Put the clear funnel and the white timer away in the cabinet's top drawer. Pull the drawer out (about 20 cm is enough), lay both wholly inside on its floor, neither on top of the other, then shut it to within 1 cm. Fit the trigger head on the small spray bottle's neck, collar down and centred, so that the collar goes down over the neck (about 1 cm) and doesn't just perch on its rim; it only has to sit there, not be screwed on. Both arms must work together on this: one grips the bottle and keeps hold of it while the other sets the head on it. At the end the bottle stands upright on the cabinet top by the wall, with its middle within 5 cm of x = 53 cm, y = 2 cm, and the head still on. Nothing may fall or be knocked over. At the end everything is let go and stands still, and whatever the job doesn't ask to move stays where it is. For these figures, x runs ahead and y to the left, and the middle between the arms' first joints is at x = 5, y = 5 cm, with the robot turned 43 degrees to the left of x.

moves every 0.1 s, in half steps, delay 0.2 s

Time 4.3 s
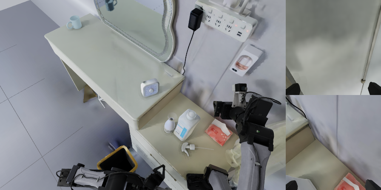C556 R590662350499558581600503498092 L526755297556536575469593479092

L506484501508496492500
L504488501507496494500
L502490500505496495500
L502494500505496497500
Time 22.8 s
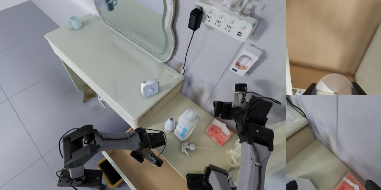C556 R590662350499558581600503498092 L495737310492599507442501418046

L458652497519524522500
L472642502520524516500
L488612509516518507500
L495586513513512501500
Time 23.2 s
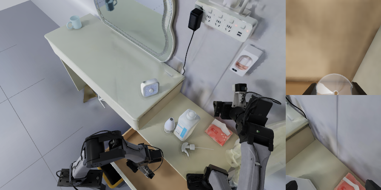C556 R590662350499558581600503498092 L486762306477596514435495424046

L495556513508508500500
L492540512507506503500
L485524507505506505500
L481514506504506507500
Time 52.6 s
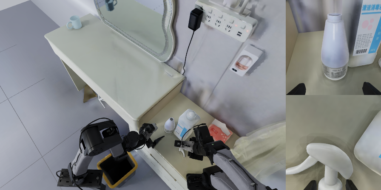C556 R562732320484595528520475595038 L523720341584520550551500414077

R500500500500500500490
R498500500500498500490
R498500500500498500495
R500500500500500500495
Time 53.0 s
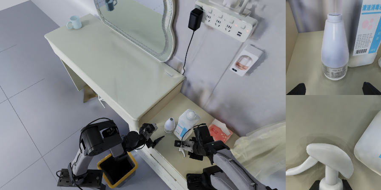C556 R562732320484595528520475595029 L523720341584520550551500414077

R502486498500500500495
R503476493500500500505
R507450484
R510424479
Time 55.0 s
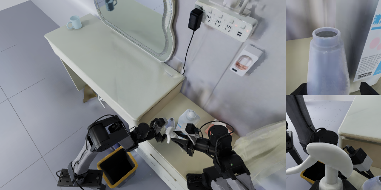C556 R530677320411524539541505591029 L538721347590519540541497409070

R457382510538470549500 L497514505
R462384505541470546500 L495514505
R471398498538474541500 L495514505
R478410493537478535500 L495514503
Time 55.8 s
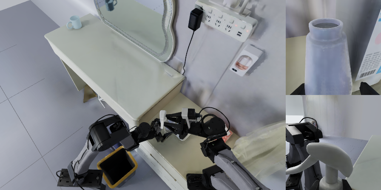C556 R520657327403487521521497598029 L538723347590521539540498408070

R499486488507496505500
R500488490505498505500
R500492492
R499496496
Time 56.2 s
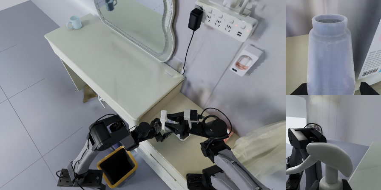C556 R520655326403484518519493598029 L538723348590522539540498408070

hold
hold
hold
hold
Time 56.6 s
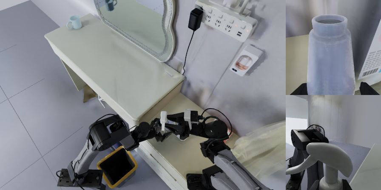C556 R519654325403483517519493598029 L538723348590521539540498408070

L502498502
L505498505
L508498506500500500494
L506500509500500500494
L503504505498500500473
L498508502498500502476
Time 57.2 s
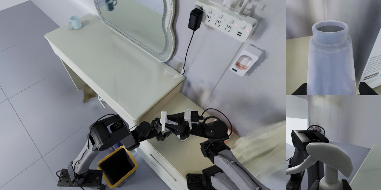C556 R519654325403482517519493598029 L539722349590520539540499408065

L498508500498500502484
L498508500498500502485
L496508501498500502485
L492496500498498502490
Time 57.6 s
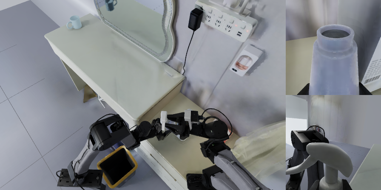C556 R520654325403482518519493598029 L539722349590520539540499408056

L485486497498496502490
L470466486500486502490
L455446475502478502490
L443426458506470499490
L449406446510466491490
L458384440510474479490
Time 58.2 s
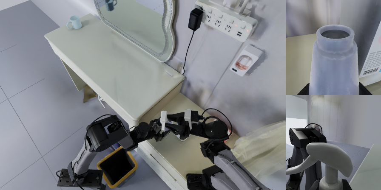C556 R520654325403482518519493598029 L533722346586525544546500411056

L463362447509478467490
L462346459505490460490
L461344462502500456490
L459346464505514460490
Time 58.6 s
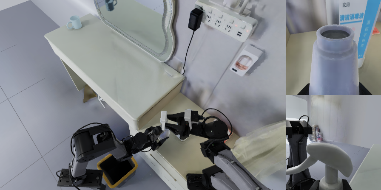C556 R520654325403482518519493598029 L528713334584524549550502414056

L462350459508526463490
L471372464510528471490
L477394470509526475490
L486426474508518482490
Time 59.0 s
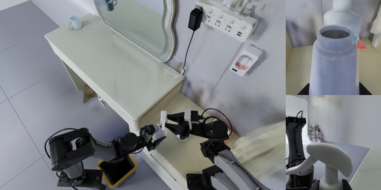C556 R520654325403482518519493598029 L523696330589512543544497410056

L491450477505512487490
L492456481506508488490
L491450488507504486490
L491444490509502484490
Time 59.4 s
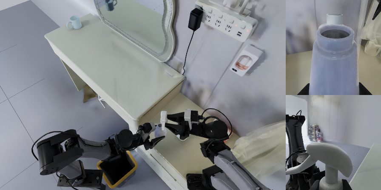C556 R520654325403482518519493598029 L522694328592513537538496408056

L492438492510502481490
L492442494510502481490
L495454495509502484490
L497470497506500488490
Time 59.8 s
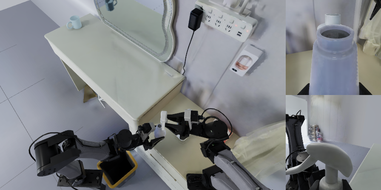C556 R520654325403482518519493598029 L521691327593510536537496407056

L500480500504500491490
L500486500503500493490
L500490502
hold
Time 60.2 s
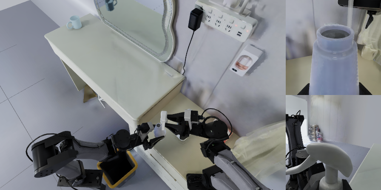C556 R520654325403482518519493598029 L521687327593505536536496407056

hold
L500504500
L500506500
L500506500
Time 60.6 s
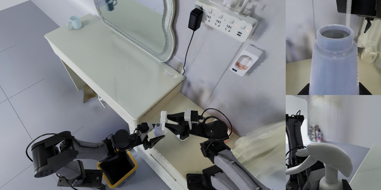C556 R520654325403482518519493598029 L521686327593503536536497407056

L500506500
L500506500
L500506500
L500504500
L500504500
R492506500502498500500 L500504500
R482510500502496500500 L500504502
R469524501504494499500 L500504502
R463534507506496501500
R474536512506500501500
R491524512509504502500
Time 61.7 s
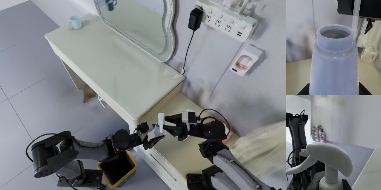C556 R515657324402484513514494599029 L521686327593503536536497407056

R504508509513506505500
R507502505514504507500
R506502507511504504500
R503498505509504504500
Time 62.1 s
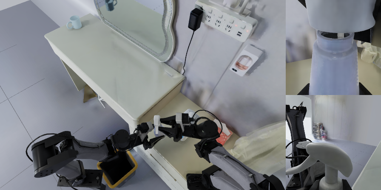C556 R514663325402484513514494599029 L521686327593503536536497407056

R503492505509502504500
R503492505507502503500
R504496507505504503500
R503498505
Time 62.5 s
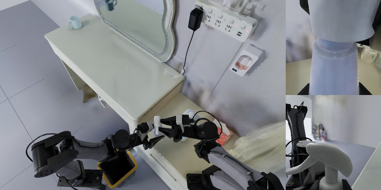C556 R514663325402483513514493599029 L521686327593503536536497407056

R503498505
R501500506
R501500506
R501500504
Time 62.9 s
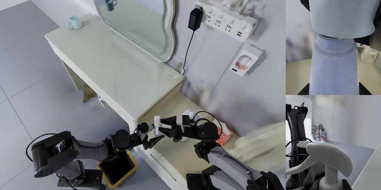C556 R514662325402482513515491599029 L521686327593503536536497407056

hold
hold
hold
hold
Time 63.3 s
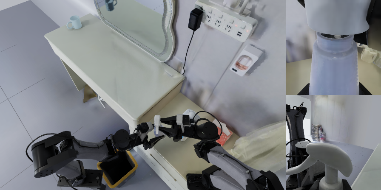C556 R514662325403482514516491598029 L521686327593503536536497407056

R502502502
R503502505
R503504503
R502506500
R499504496
R499502494
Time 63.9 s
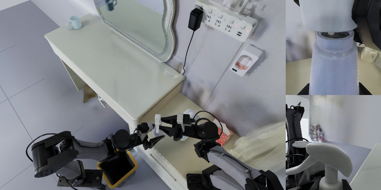C556 R515663326403482516517491598029 L521687327593504536536496407056

R499502494
R499502494
R499502494
R499502494
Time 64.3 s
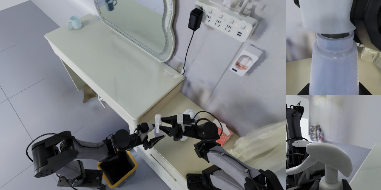C556 R515663326403482516518491598029 L521687327593504536536496407056

R499502494
R499502494
R499502496
hold
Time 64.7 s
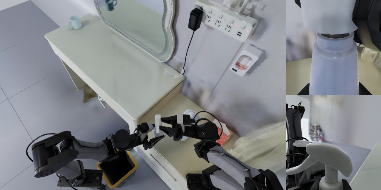C556 R515663326403482515517490598029 L521687327593504536536496407056

hold
hold
hold
hold
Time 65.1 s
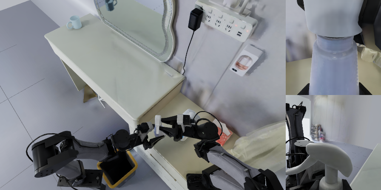C556 R515663326403482514516491598029 L521687327593504536536496407056

R500502502
hold
R500504500
hold
R500502500
R500502500
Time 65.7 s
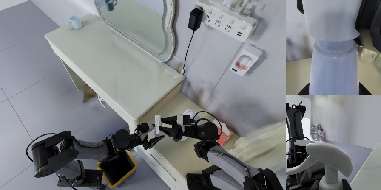C556 R515664326403482514516491598029 L521687327593504536536496407056

hold
R500504500
R500504500
R502504500
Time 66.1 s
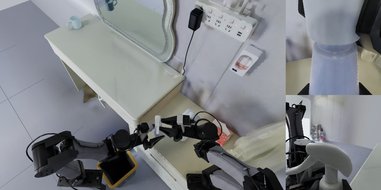C556 R515664326403482514516491598029 L521687327593504536536496407056

R502504500
R502504500
R502506500
R502508502
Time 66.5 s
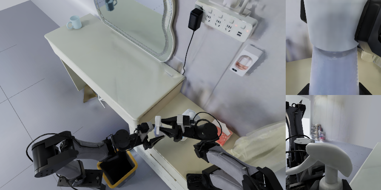C556 R515665326403482514516491598029 L521687327593504536536496407056

R502508502
hold
hold
hold
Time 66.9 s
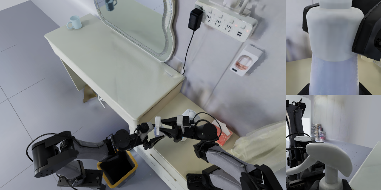C556 R515667326403482514516492598029 L521687327593504536536496407056

hold
R500498500502500500514
R500498500502500500514
R500498500502500500510
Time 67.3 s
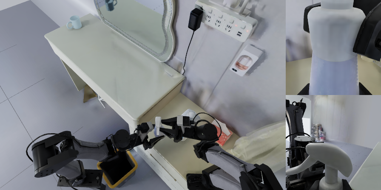C556 R515667326403482514516491598033 L521687327593504536536496407056

hold
hold
hold
R510500498
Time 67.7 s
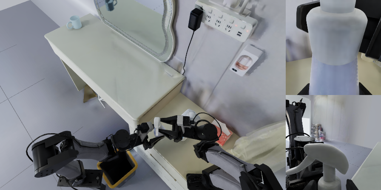C556 R515667326403482514516491598042 L521687327593504536536496407056

R522504497
R543508492
R558510483
R552500476500500498500 L504508499500502502490
R536490471499504494500 L506520499500506502490
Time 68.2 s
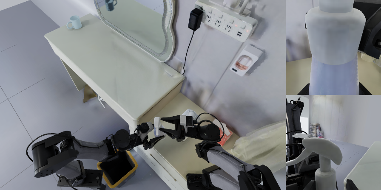C556 R521669328403483518519491598042 L521687327593504536536496407056

R525488466498506492500 L513550495501516506490
R521508477489512488500 L517572494501524506490
R521532491478516483500 L526582486503534505490
R519544496471520482500 L532578476507540503490
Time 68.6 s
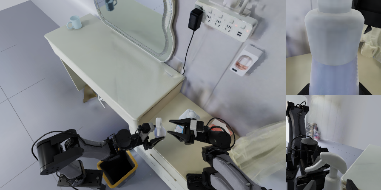C556 R528663322404482520523482596042 L522696328594511532533495406056

R523542501471522480505 L544552461510550500490
R524534507470526478505 L554530451512556497490
R528530506472528478505 L559514443512560499490
R530536495472528476500 L558518440511560504490
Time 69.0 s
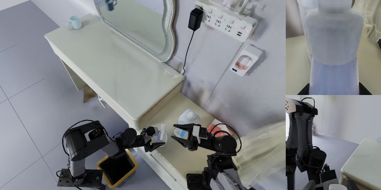C556 R531665319405490529531484594046 L528713326597520513515494401056

R535546490469532474500 L539536446508546506490
R538550487467534471500 L520564452501534512490
R541556480464534467500 L502574463497520515490
R543562472461532464500 L496564472498514511490
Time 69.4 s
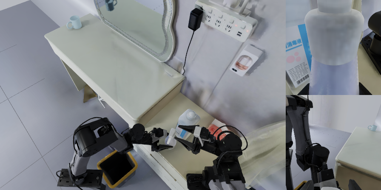C556 R536667318410503543542487590049 L537713321598516493493500400056

R545586463457528454506 L497540478501510506490
R547604454453524449506 L499526480502508502490
R535632457453506449500 L500516482504508499490
R523650464452490453500 L500512484503508497490
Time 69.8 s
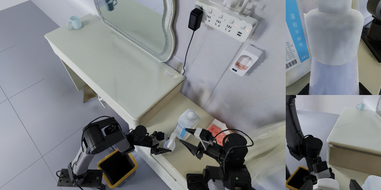C556 R543674316422526557557490582054 L536722320597522490491496401056

R499644476462472470500 L500510482503508497490
R484634491474460483500 L498510482502508500490
R479598497487462495500 L498510482502506500490
R481558506500470500500 L498510482502506502490
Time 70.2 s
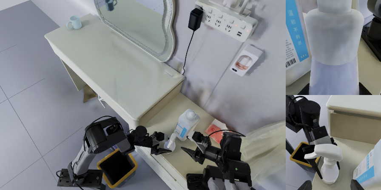C556 R545695314425550543550500587054 L536722320597521490490497401056

R485516506511478502500 L498510482502506502490
R484498502513484503500 L496510482502506502490
R487492495508488506500 L496510482500506502490
R486494491504490507500 L497510486
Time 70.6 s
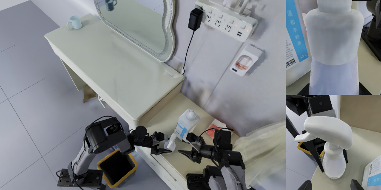C556 R545703316423553535542500591054 L537722319597521489490498401056

R487496489500492508500 L495508489
R487496489500492508500 L494508493
R489496488497492507500 L495508495
R491498490499494504500 L495508497
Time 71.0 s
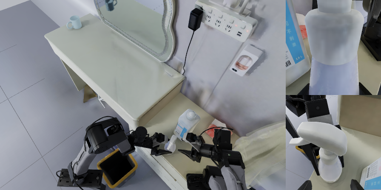C556 R544703316422552535540499591054 L537722318597520487487499401056

R494500493 L496508499
R497502495 L496508499
L496508499
L496508499
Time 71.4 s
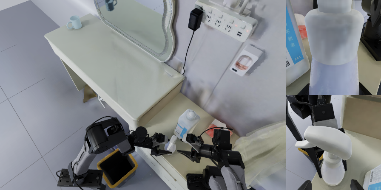C556 R543702315420550533538499593054 L537722318597520487487499401056

L496508499
L496508499
L496508501
L498508500
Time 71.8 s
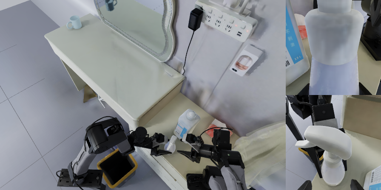C556 R543702315420550533538499593054 L536722318597520487487499401056

L498508500
L498508500
L498508500
L498508500
L498508500
L498508500498500502518
L498508500498500502517
L498506500498500502514
L500506502
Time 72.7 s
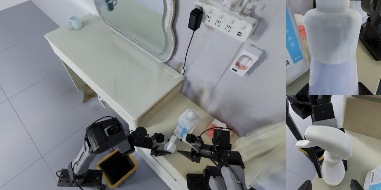C556 R543702315420550533538499593054 L536722317597520487487499401071

L500504502
hold
L489498505
L477492505
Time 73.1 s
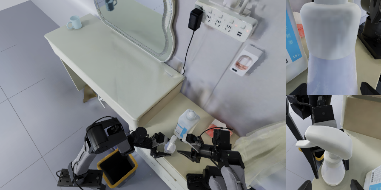C556 R543702315420550533538499593054 L536723317597521487487498401072

R493504506 L456484506
R484508510 L443470511
R472512521 L432446516506500490500
R466510539508506498500 L428428516509502488500
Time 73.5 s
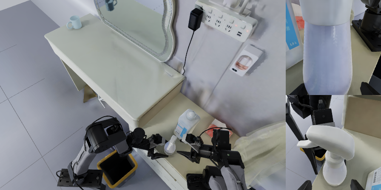C556 R541704313419551529535503593054 L529728317596526486488493401072

R470504550510510498500 L441428511511504485500
R476498555512514499500 L456438506509504488500
R482498555513516501500 L480458501508506490500
R482502547513514501500 L491468498506504492500
